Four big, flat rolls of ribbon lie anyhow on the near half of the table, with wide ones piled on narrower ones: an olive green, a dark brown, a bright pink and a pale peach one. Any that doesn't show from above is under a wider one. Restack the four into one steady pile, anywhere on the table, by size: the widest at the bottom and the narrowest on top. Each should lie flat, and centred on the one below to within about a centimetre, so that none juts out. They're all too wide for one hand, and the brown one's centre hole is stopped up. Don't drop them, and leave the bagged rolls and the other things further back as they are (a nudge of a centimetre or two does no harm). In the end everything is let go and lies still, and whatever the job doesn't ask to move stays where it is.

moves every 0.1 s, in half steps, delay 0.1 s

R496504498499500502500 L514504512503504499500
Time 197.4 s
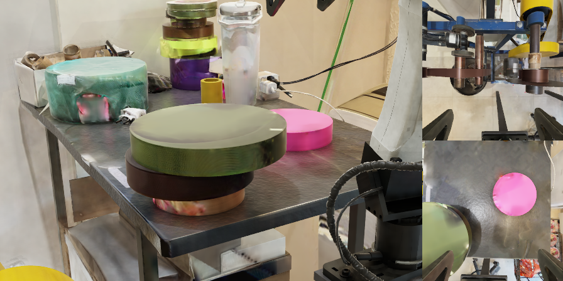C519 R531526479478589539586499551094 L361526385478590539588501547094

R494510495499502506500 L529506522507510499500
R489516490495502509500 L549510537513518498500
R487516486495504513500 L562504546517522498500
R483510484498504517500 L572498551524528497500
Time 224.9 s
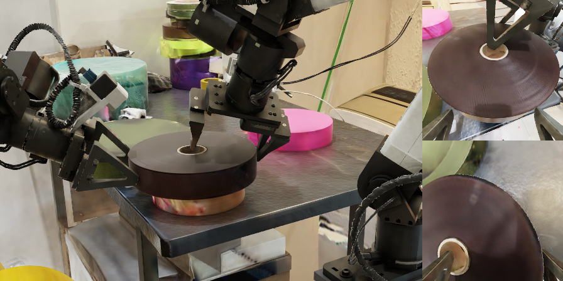C519 R502573450471589536596525514095 L470576444589544514516498401094

R471484499500496513500 L507488499505504496500
R471484499500496513500 L505488498505504496500
R448466504504492527500 L520476488507512490500
R426448508507490538500 L534466477510518485500
R418442509508488540500 L538462475511520483500
R426444508507488538500 L536446478516520483500
R431444507505488534500 L537432481518520482500
R436446505504488531500 L538420484519520481500
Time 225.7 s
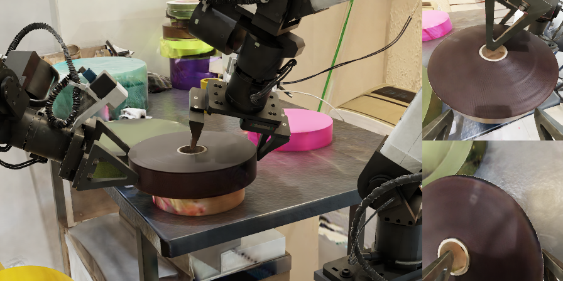C519 R502573450472589536596525514095 L470575444589544513516498401094

R439448504503488529500 L537412485521520482500
R437450503504488531500 L537414485521520482500
R435446509504488531500 L533410488520518483500
R431442511504486531500 L530406491519516485500
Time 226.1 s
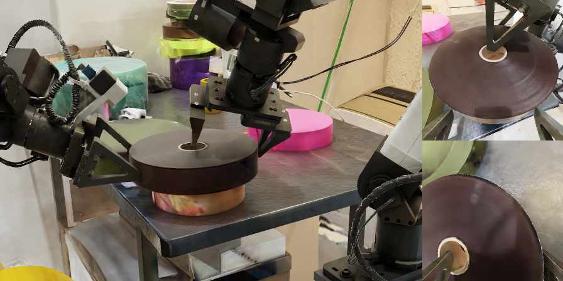C519 R502572450473590535596524514095 L471574444590542513515498401094

R429434515504484531500 L527398492519516485500
R426432516504482531500 L523396494518514487500
R426440511504482531500 L525406491518514487500
R427448507503482533500 L526416484518516487500
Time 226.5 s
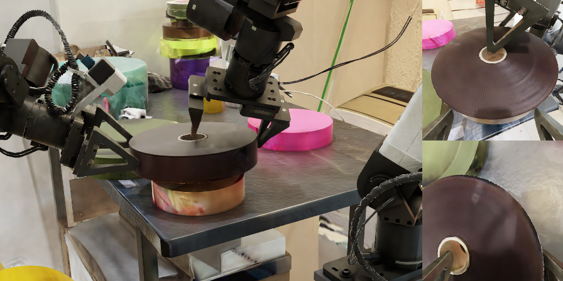C519 R502568452474590536596523514095 L470569446590541514516499401094

R429458501503482533500 L528426481515516488500
R432460501501482532500 L529428479515516488500
R431460502501482532500 L529428479517516489500
R431460502503482533500 L530428482518516487500
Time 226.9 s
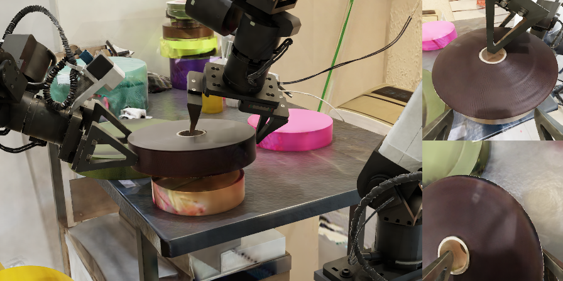C519 R502567452473590535596523514095 L470569446590541514516499401094

R431460502503484533500 L530428482518516487500
R431460502503484533500 L530428482518516487500
R411446514506474537500 L523416499523508487500
R392432529507464542500 L516404517528502490500
R379430545509456543500 L507398531531496489500
